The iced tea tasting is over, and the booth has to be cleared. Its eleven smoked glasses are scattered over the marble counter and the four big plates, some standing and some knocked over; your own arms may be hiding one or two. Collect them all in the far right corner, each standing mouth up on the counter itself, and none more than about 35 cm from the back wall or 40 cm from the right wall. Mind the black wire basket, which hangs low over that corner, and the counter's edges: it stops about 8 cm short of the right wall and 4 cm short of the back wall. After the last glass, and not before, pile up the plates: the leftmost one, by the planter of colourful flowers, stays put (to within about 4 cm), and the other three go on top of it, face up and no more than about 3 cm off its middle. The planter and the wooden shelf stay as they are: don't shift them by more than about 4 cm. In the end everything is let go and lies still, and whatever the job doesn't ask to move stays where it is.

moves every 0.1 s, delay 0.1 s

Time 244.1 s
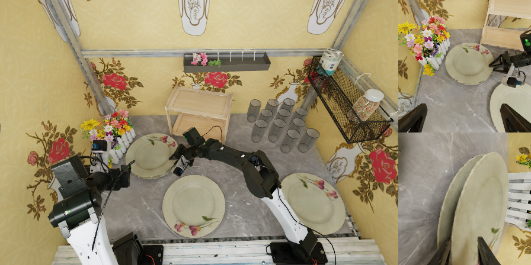C551 R466710377425566505438426527032 L431644333502561579600499498089

R527492488
R527483491500502501500
R530487490497503499500
R529502487494502496500
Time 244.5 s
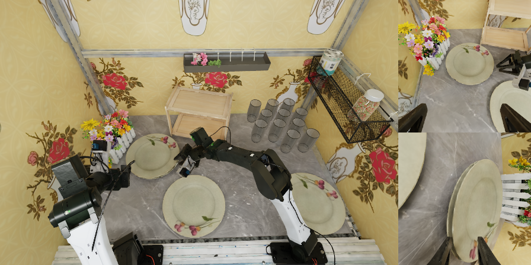C551 R474702373422562506441424527032 L431644333502561579600499498089

R529507486487506496500
R531510484481510496500
R533514480475513495500
R530512482473515496500
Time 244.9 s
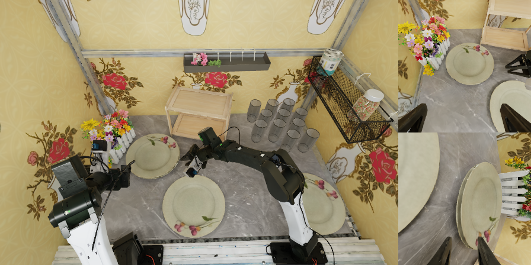C551 R483700369422563504443427539032 L431644333502561579600499498089

R526511484473515497500
R525514483471515496500
R524516483470515496500
R524516483470516496500
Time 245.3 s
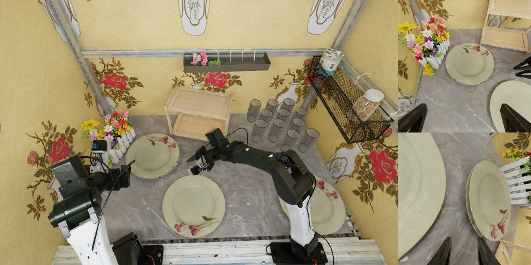C551 R489699366421562501451437560032 L431644333502561579600499498089

R525516482469516495500
R524515482469516496500
R523514482470516496500
R524516481469516496500
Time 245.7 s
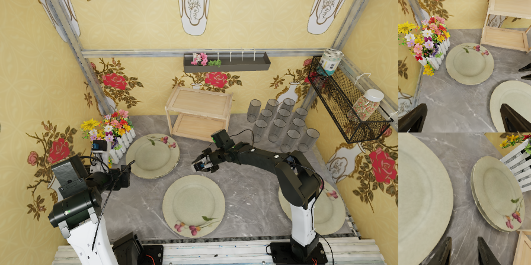C551 R494700363421561498462453580032 L431644333502561579600499498089

R522515482469515496500
R522514484470515496500
R521514484470515496500
R522514482469515496500
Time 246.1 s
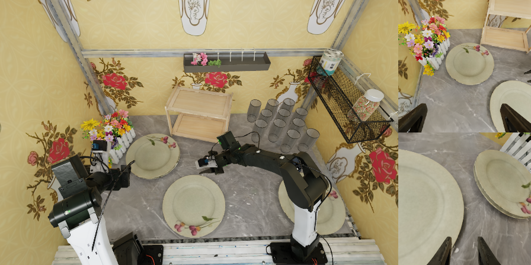C551 R500700360420560495475474593032 L431644333502561579600499498089

R522514482469515496500
R522514482469515496500
R522514482469515496500
R521514482469515497500
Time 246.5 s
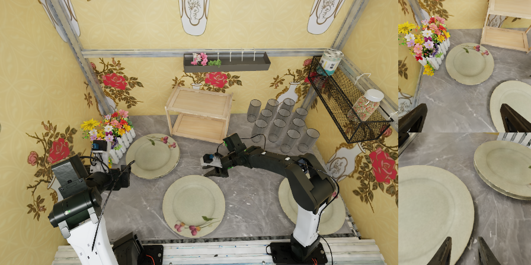C551 R505701356419558492488497599032 L431644333502561579600499498089

R520513482469515497500
R520512483470515497500
R520511483470515497500
R520511484470515497500
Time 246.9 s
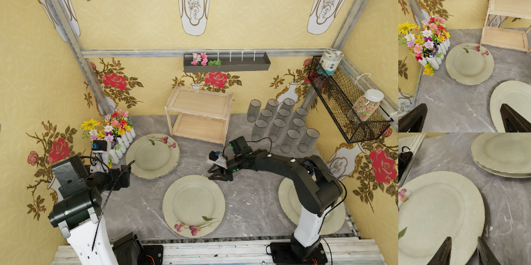C551 R511701353417555490503521598032 L431644333502561579600499498089

R520512483470515497500
R519512484470515497500
R520512483469514497500
R519512484470514498500
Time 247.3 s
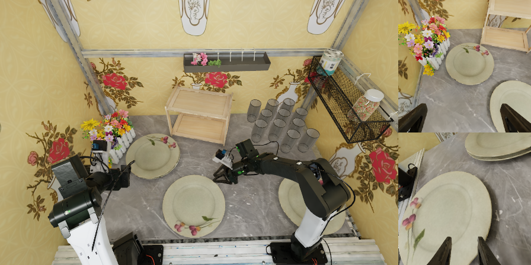C551 R516702350415552490516544589032 L431644333502561579600499498089

R519512484470514498500
R519512483469514498500
R519511483470514498500
R519510484470514498500
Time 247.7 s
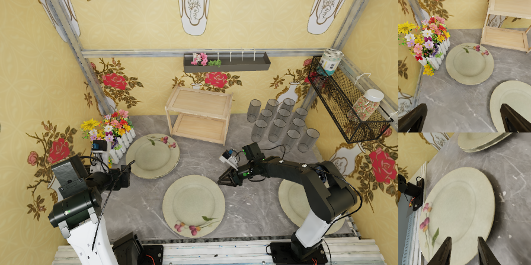C551 R521702347413549489527564572032 L431644333502561579600499498089

R519511483470514498500
R518511484470514498500
R517511484470514498500
R516511485472512498500
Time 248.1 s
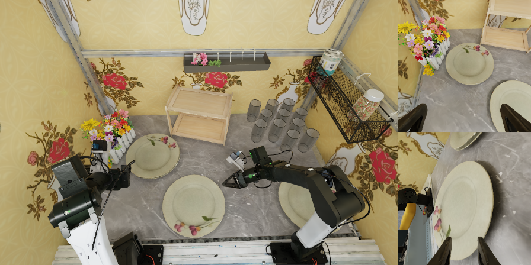C551 R527703343411546491535579551032 L431644333502561579600499498089

R513510487476510498500
R511511489479509498500
R511511488480508498500
R510511489482507498500
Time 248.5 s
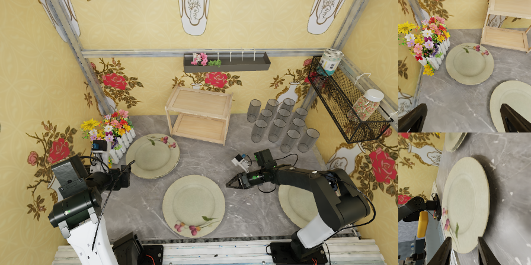C551 R530703341410543492538586534032 L431644333502561579600499498089

R510511490483507498500
R510511489483506498500
R508511490485505497500
R506510492488503497500
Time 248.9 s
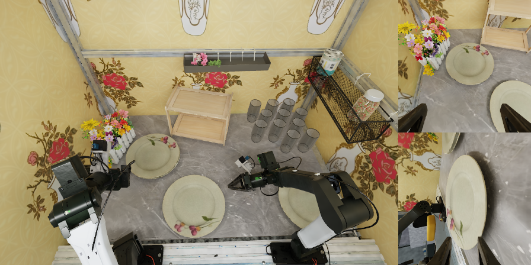C551 R532703340409542493539589523032 L431644333502561579600499498089

R504510492491501497500
R504511492492501497500
R504511492492501497500
R504512492492501497500
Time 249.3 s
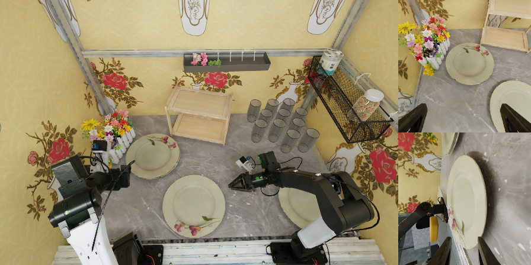C551 R532703340409541493539590521032 L431644333502561579600499498089

R504511492493501497500
R503510494494500497500
R502508496496500498500
R501506499
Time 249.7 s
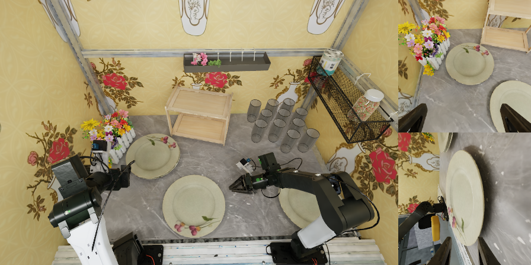C551 R533704338410543491541590515032 L431644333502561579600499498089

R500504501
R500502501
hold
hold
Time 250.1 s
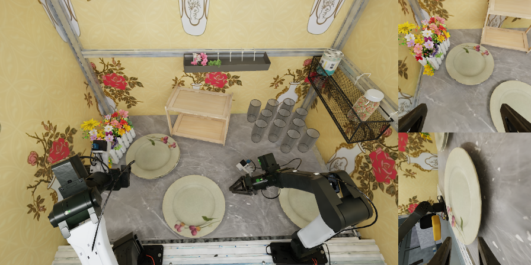C551 R533705338410543491541590514032 L431644333502561579600499498089

hold
hold
hold
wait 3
R492512501501500499514
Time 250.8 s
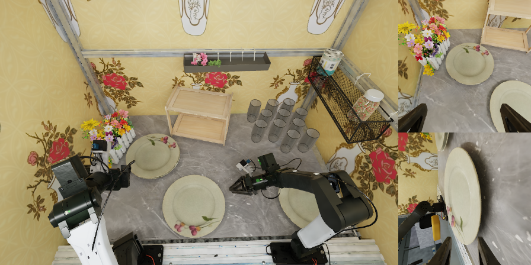C551 R533705338410543491542590515032 L431644333502561579600499498089

R484524500501500500514
R485523500500501500507
R482519498
R479510503
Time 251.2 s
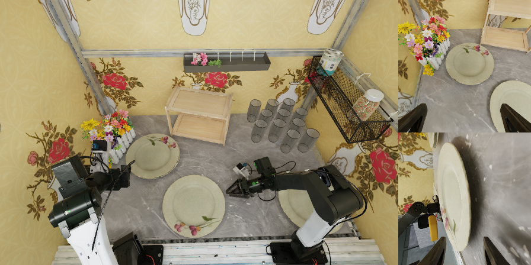C551 R530713337411544490543589513046 L431644333502561579600499498089

R482506504
R482505502
R483502502
R482501500
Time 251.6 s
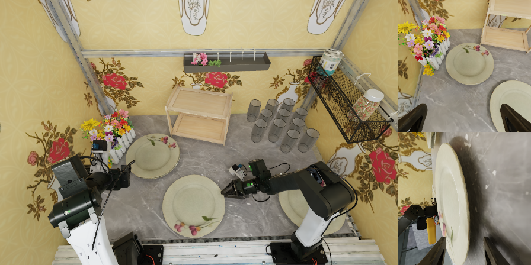C551 R524715338411544491542589516046 L431644333502561579600499498089

R486501499
R489500500
R491500500
R490501499
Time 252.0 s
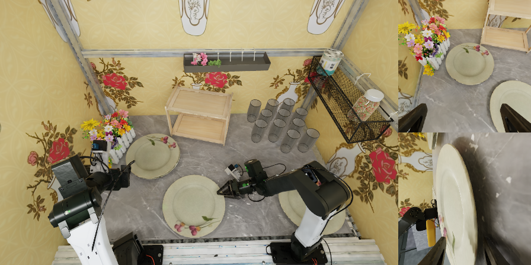C551 R520715338410544491542589516046 L430643333502561579600499498089

R489501499
R488501499
R489499500
R491498501
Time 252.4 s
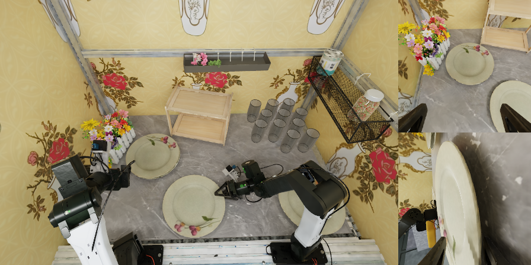C551 R518716337411544491542589515046 L431643333502561579600499498089

R494498502
R496498502
R496498502
R496498502
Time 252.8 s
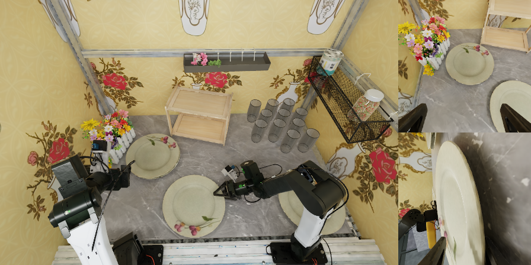C551 R517716337411544491542589515046 L431643333502561579600499498089

R496498501
R497498501
R498498501
R499499501
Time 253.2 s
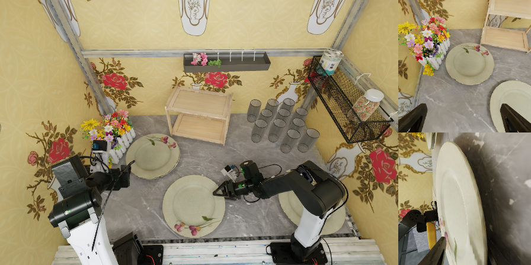C551 R517716337410544492542589514046 L431643333502561579600499498089

hold
hold
hold
R500499500500499500460
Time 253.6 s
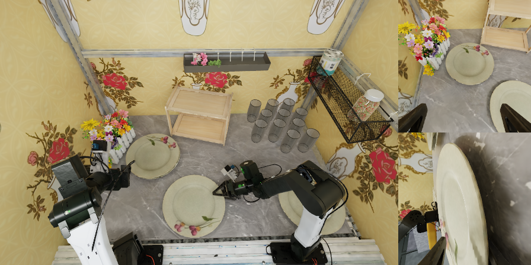C551 R516715337410543492542590515046 L431643333502561579600499498089

R500499500500499500460
R499498500500499500475
R501501499501500499491
R504507499500501496493
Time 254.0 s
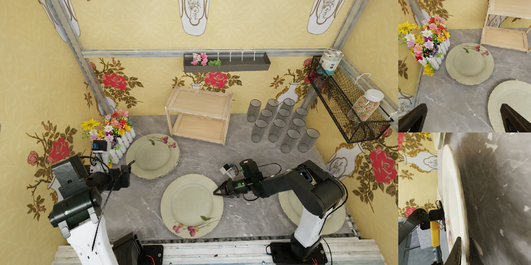C551 R515712337408539490537592516007 L430643333502561579600499498089

R506510498500502495494
R505487498498502499494
R505464499496502503494
R505444499494502509494
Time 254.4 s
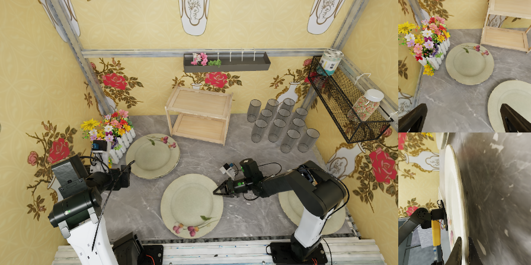C551 R515709337408539490537592515005 L431643333502561579600499498089

R503433499492501515500
R500443500493499516500
R494446499498496518500
R490449497502492519497
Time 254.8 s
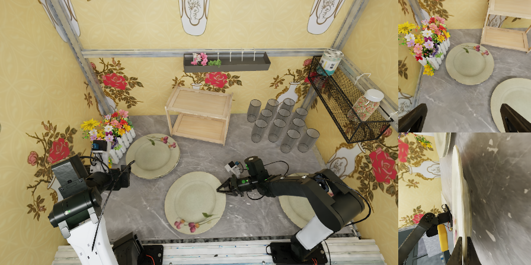C551 R518705338409542495541591503004 L431643333502561579600499498089

R490451496504491519496
R490450497506490519497
R489450497507490519497
R489451497508490519496
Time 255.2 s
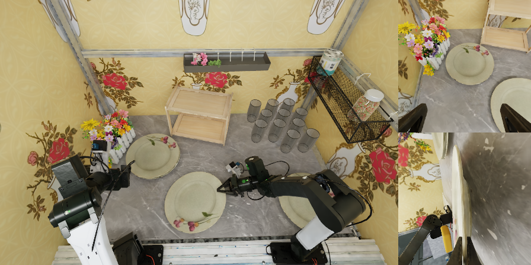C551 R519704338409541496541591499004 L430643333502561579600499498089

R489456496508489518497
R490462494508488516497
R491470493507488514496
R493476493506490511496
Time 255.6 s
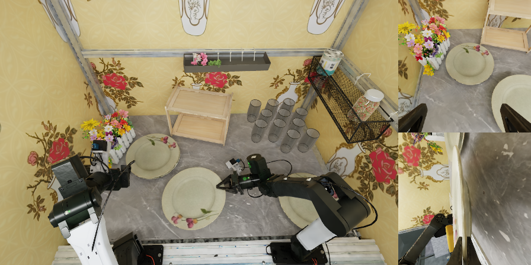C551 R517698339406534495534594503004 L431643333502561579600499498089

R495481493504492509497
R497487494503493506496
R498492495501495504497
R499497497500497502496
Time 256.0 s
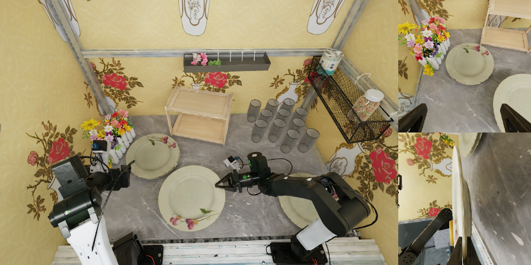C551 R516693337404527490526596508004 L431643333502561579600499498089

hold
R501503499
R501504501
R501504501
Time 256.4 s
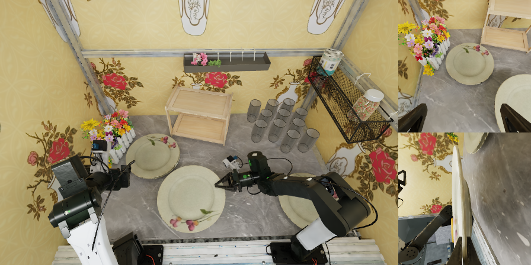C551 R515692337404525489524597509004 L431643333502561579600499498089

R501504500
R501504500
R501504500
R501504500
R501504500
R501504500
R500503500
R500503501
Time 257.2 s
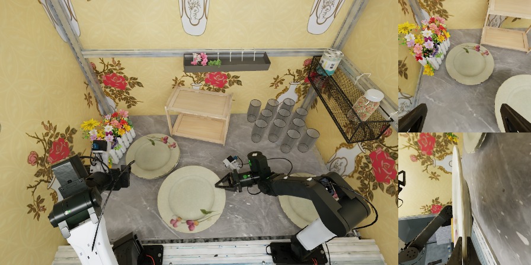C551 R516692337404526488525597508004 L431643333502561579600499498089

R500503501
R490497510500507499496
R479492520500512498497
R471486530501517498496
R465480536502519500497
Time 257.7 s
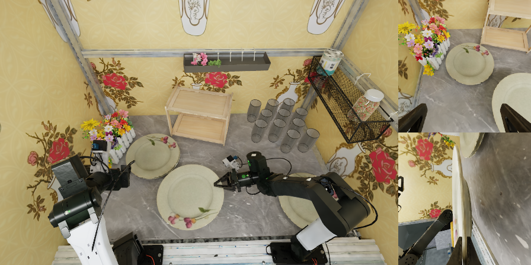C551 R512692339404529495529596505004 L431643333502561579600499498089

R464477542502522503497
R467479543502523504496
R468479544502524505496
R467476546503525506497
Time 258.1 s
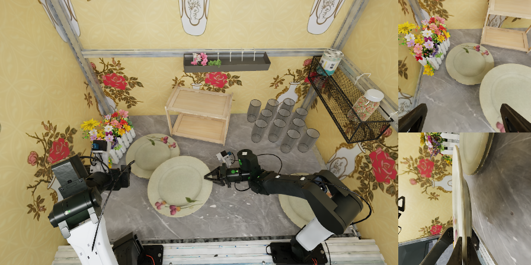C551 R503690347406531509531595499004 L431643333502561579600499498089

R467472546505524508497
R466469549507525510496
R466467552508526511496
R468466551509526512496
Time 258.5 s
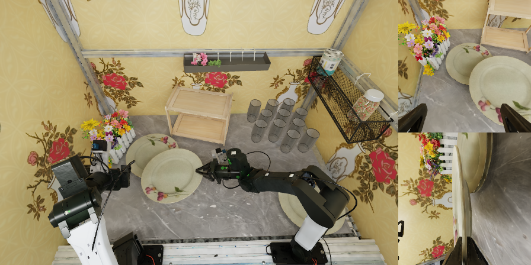C551 R493690355409534524533594491004 L431643333502561579600499498089

R467468551510527512496
R467470551511528512496
R472469545511524512496
R476474541511522512497
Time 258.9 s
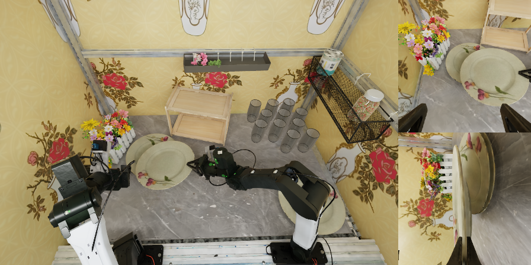C551 R483693364415535540532594486004 L431643333502561579600499498089

R480477538511521512496
R480481536512518512497
R480484531512515512497
R482484527512512512496
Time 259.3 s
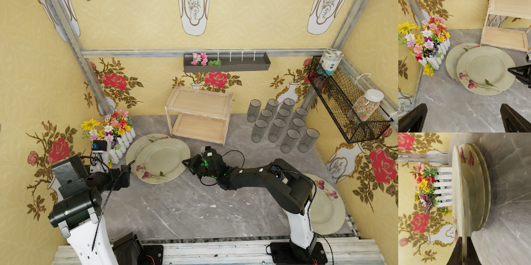C551 R479701369421538548534592483004 L431643333502561579600499498089

R482481526512510513496
R481478525512509513496
R481483524511508512496
R482485523510508510496
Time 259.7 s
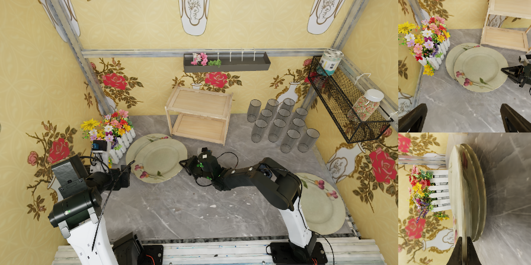C551 R475705372421535550532593484004 L431643333502561579600499498089

R482488522509508509496
R487486518508508508496
R489489517507509506496
R490491516506509504496
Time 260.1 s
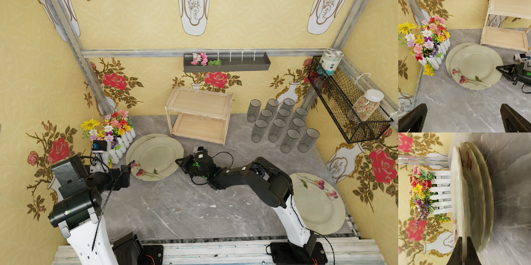C551 R471706375420533551530594486004 L431643333502561579600499498089

R490492517505509504496
R492495516504508503496
R494497515504508501496
R495499514503508501496
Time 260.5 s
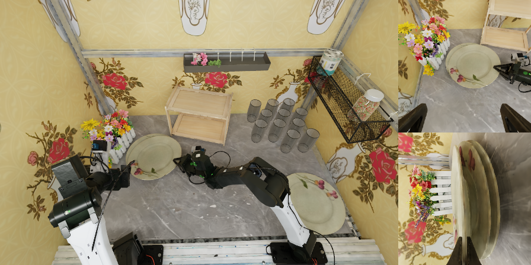C551 R468706376420533551530594487004 L431643333502561579600499498089

R497502513503508499496
R498506512502508498496
R499507511502508497496
R500508510502508497497
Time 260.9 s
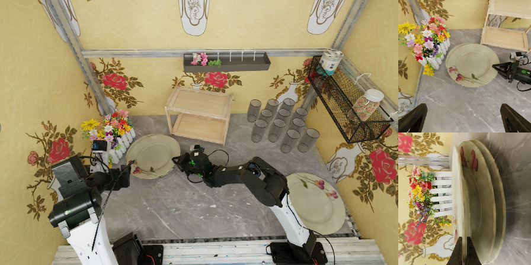C551 R466705377421533551530594486004 L431643333502561579600499498089

R501508509502508498496
R502509508503508498497
R502509508503508498497
R502509508503508498497
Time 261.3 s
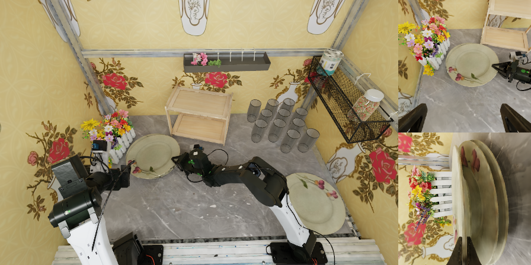C551 R466705378421533551531594486004 L430643333502561579600499498089

R503509509502507498497
R505508509502507498497
R507507508501506498497
R508507508500505497497
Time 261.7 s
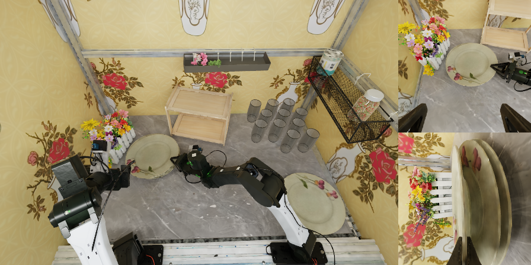C551 R464706378422532554530595488004 L430643333502561579600499498090

R507506507500505497497
R506506505500503498496
R506506505499503498497
R505506503
